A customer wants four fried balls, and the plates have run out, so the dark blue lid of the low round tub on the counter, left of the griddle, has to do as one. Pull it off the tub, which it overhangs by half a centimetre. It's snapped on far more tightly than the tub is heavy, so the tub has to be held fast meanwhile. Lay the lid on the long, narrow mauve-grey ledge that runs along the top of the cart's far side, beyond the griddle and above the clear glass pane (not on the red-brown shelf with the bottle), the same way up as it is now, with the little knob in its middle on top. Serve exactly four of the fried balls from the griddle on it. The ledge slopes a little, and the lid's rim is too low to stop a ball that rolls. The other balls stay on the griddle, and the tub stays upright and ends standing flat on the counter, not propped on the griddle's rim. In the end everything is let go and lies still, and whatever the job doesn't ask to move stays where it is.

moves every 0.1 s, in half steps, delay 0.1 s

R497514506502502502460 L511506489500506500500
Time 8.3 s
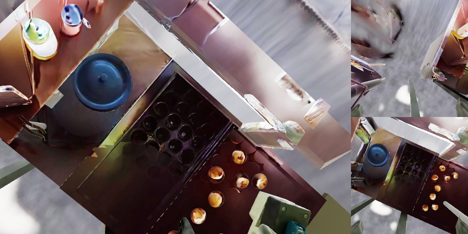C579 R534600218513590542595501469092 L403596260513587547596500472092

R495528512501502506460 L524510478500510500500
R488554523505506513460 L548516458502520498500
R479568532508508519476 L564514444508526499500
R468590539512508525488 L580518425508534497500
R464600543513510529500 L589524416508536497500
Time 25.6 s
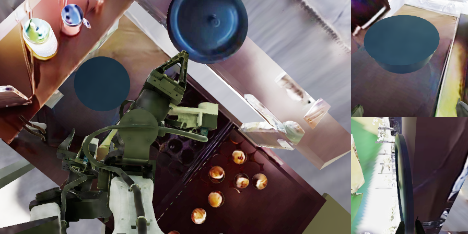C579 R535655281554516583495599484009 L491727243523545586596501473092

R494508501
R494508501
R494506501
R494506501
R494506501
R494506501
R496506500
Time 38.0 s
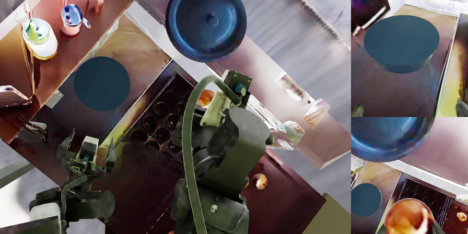C579 R541646264519579558595501468039 L491727243523545586596501473092

R483432651505512494490
R495448636505512494490
R504462619507510495490
R512476586504508496490
R514484562502508496490
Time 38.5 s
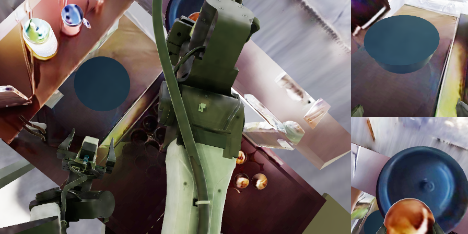C579 R537640293520578559594501466039 L491727243523545586596501473092

R510484537502506496490
R508482525504504496490
R505482513
R505482507
R504484502
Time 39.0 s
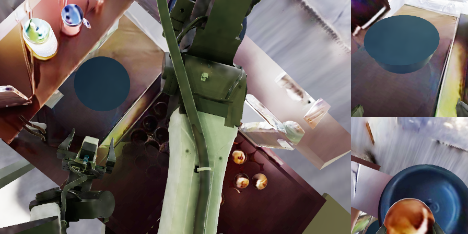C579 R538640297521578559593501465039 L491727243523545586596501473092

R504486502
R504486502
R504486502
R504488502
R502492500
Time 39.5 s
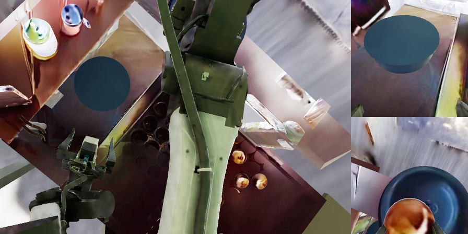C579 R539638298522577559593501464039 L491727243523545586596501473092

hold
hold
hold
R508514521
R514532542
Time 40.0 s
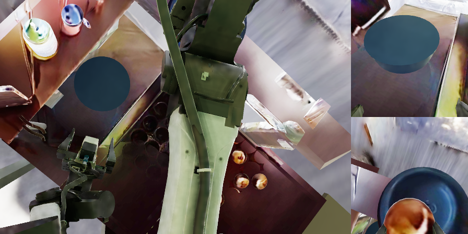C579 R539638298523577560593500464039 L491727243523545586596501473092

R518554546
R516570538
R514556525
R514534519
R513512513
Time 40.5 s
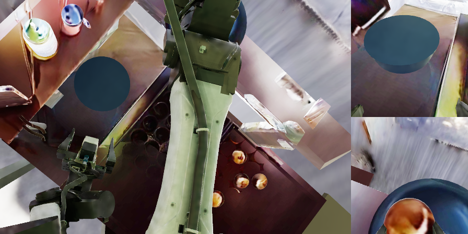C579 R541650305523579557593500463039 L491727243523545586596501473092

R511504509
R510504505
R510506503
R508506501
R508508501
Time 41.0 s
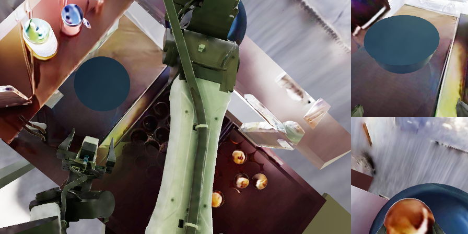C579 R541650306523578559593500463039 L491727243523545586596501473092

R508508501
R504510498
R502510498
R502512496
R502510496
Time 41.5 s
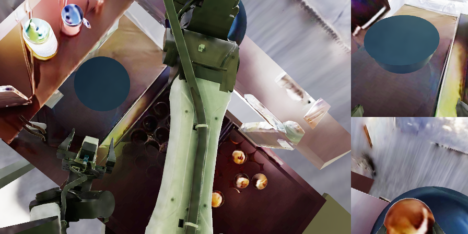C579 R541650307523577560593500463039 L491727243523545586596501473092

R502508496
R500506496
R498506498
R498506498
hold
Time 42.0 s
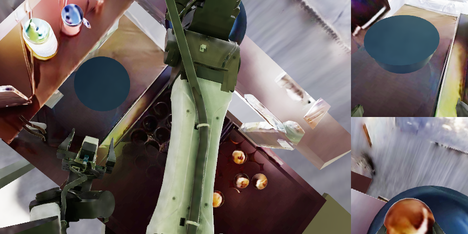C579 R542650307523577559593500464039 L491727243523545586596501473092

hold
hold
hold
hold
R500500500500500500522
R500500500500500500522
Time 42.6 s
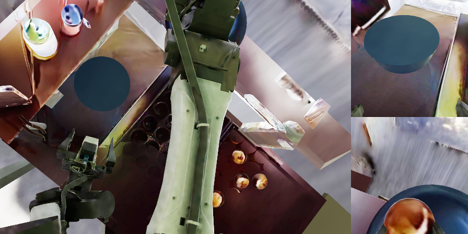C579 R542651307523577559593500464046 L491727243523545586596501473092

R500498500500500500514
R500496500
R500490500
R500484500
R497468494
R495450487
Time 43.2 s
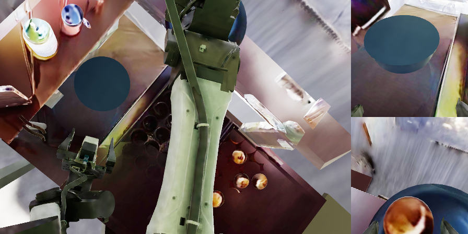C579 R541651306523578558593500464060 L491727243523545586596501473092

R488426463
R478406436
R485410388506504499500
R496420359512506497500
R513448343510512497500
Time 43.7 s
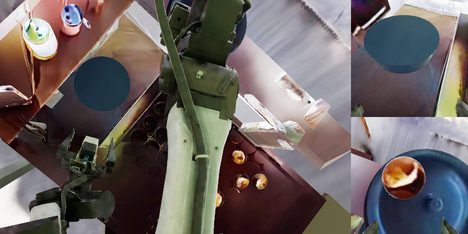C579 R538647289522580556593499463060 L491727243523545586596501473092

R528476336508516499500
R535502343504520500500
R535516347504520500500
R538524357504524500500
R537528363504526500500
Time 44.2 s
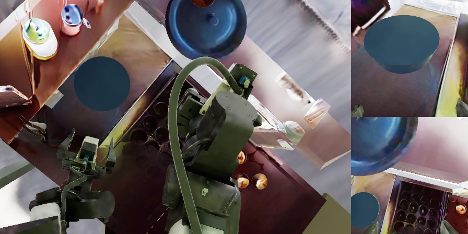C579 R546653254530581551587499450060 L491727243523545586596501473092

R541538369504528500500
R540548373504530500500
R542558379502530502500
R541566383502530502500
R543576392502530502500
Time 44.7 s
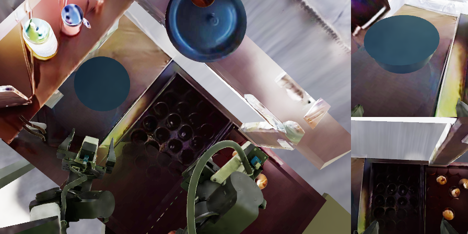C579 R556668226539582542574500433060 L491727243523545586596501473092

R540584395502528502500
R538602401498526504500
R530620402493524505500
R527630412493522507500
R526638420493520507500
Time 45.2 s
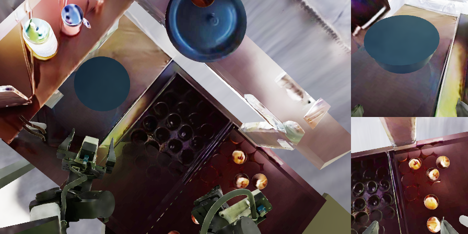C579 R566691205548581534557500418060 L491727243523545586596501473092

R521648432493516507500
R516654443493512507500
R513634465495506506500
R521610486500504500500
R522574502
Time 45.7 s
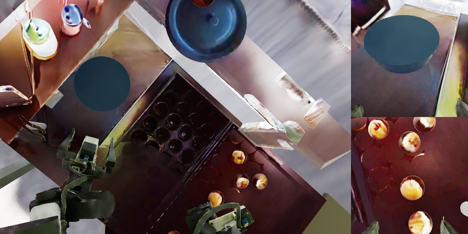C579 R568722192547585525548499412060 L491727243523545586596501473092

R518556506
R515530508
R517516510503500494500
R517504510
R519498510
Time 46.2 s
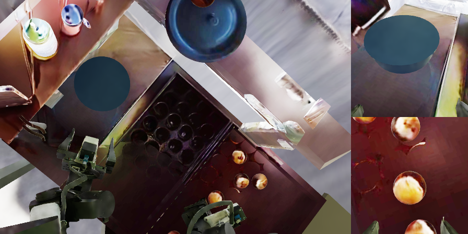C579 R568731191547585525548499412060 L491727243523545586596501473092

R517496510
R517496510
R517496510
R517496510
R513496507
R508498505
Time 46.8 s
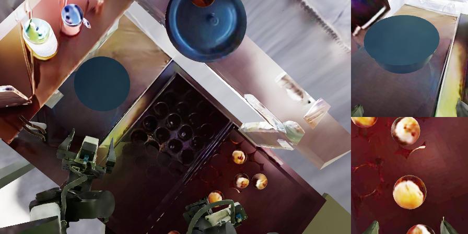C579 R569730192548584526548500412060 L491727243523545586596501473092

R506498505
R504498504
hold
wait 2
R511518507502500500505
R523538516502500500505
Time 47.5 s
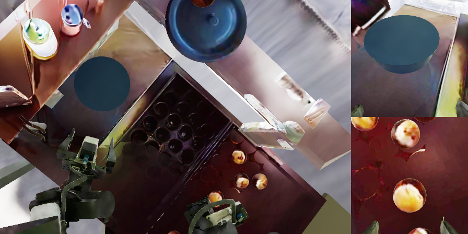C579 R571730192549583526548500412063 L491727243523545586596501473092

R524554518
R515558512
R506544505
R500532502
R494520497
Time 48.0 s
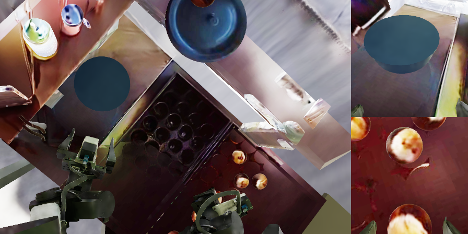C579 R577738196551582527547500412065 L491727243523545586596501473092

R490516495
R488512495497500506500
R486512495
R488510495
R490510495
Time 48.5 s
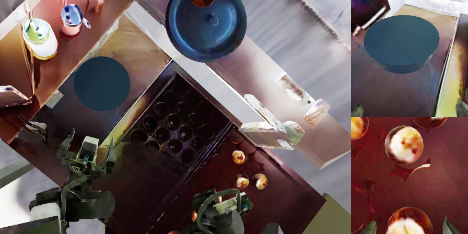C579 R577739196550582527547500412065 L491727243523545586596501473092

R490508497
R492506497
R496502500
hold
hold
R498500500500500500465
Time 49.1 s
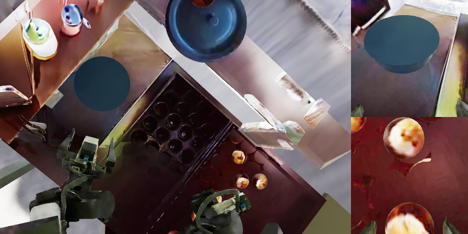C579 R576740195549583526548500412065 L491727243523545586596501473092

R500500500500500500465
R500500500500500500483
R500500500500500500492
R500500500500500500492
R500500500500500500492
R500490502
R500482502
R499450506
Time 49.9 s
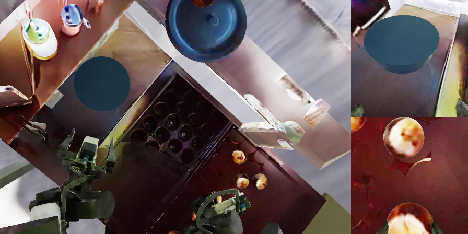C579 R576740195548584526547500412038 L491727243523545586596501473092

R507418513502498496490
R510372525505494492490
R511348533507492491490
R500328544507486491490
R491318553507482489490
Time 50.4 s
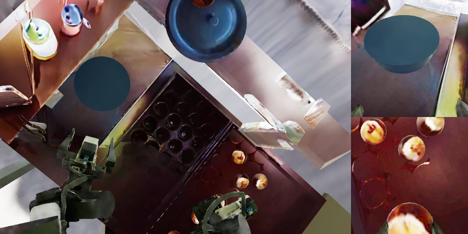C579 R572720197545586526551500414038 L491727243523545586596501473092

R482316565509476487490
R479318572512474485490
R474326580513470487490
R470334583513468487490
R473340596513468487490
